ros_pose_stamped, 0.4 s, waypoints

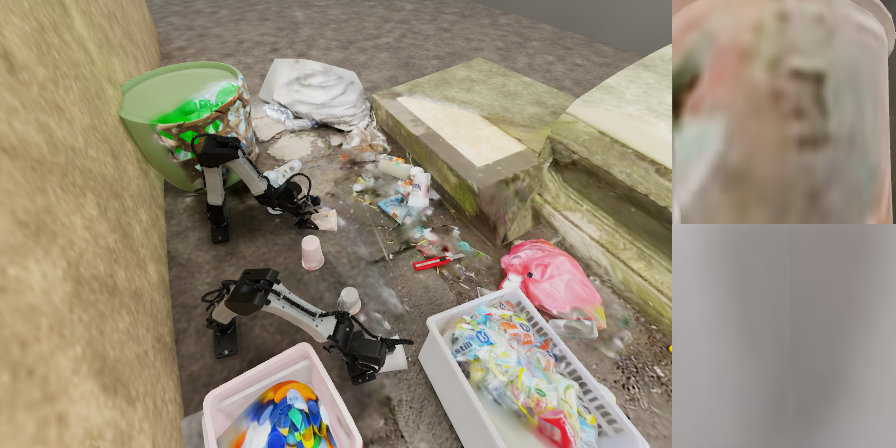R 404 -461 31, 32 -2 -95, -5 -100 1, 94. L 396 120 30, 74 -27 -62, -35 -94 0, 65. Camera 251 -718 1034, 17 62 -77, 96 -27 0
right_pose: {position: {x: 0.4042, y: -0.4614, z: 0.0311}, orientation: {x: 0.986, y: -0.023, z: 0.162, w: 0.007}}
right_gripper: {position: 0.0937}
left_pose: {position: {x: 0.3959, y: 0.1205, z: 0.0304}, orientation: {x: 0.885, y: -0.160, z: 0.430, w: 0.078}}
left_gripper: {position: 0.0647}

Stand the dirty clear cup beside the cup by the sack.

right_pose: {position: {x: 0.4042, y: -0.4612, z: 0.0311}, orientation: {x: 0.986, y: -0.023, z: 0.165, w: 0.009}}
left_pose: {position: {x: 0.4062, y: 0.1129, z: 0.0784}, orientation: {x: 0.885, y: -0.159, z: 0.432, w: 0.075}}
left_gripper: {position: 0.0629}
